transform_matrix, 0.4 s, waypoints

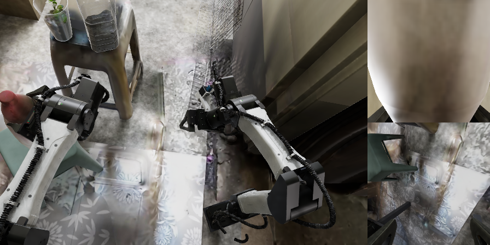R 297 -221 452, 21 44 -87, -10 -88 -46, 93. L 394 234 607, 53 77 -34, -82 57 0, 82. Camera 44 26 1244, 32 -25 -91, -30 -94 16
right matrix: 0.973 -0.097 0.212 0.297 -0.183 -0.880 0.438 -0.221 0.144 -0.465 -0.874 0.452; gripper: 0.093
left matrix: -0.195 -0.823 0.534 0.394 -0.283 0.569 0.772 0.234 -0.939 -0.001 -0.344 0.607; gripper: 0.082

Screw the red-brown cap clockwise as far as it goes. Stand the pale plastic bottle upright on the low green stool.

right matrix: 0.973 -0.097 0.210 0.296 -0.182 -0.881 0.437 -0.221 0.143 -0.463 -0.875 0.452; gripper: 0.094
left matrix: -0.151 -0.909 0.389 0.435 -0.302 0.417 0.858 0.291 -0.941 0.012 -0.337 0.577; gripper: 0.041
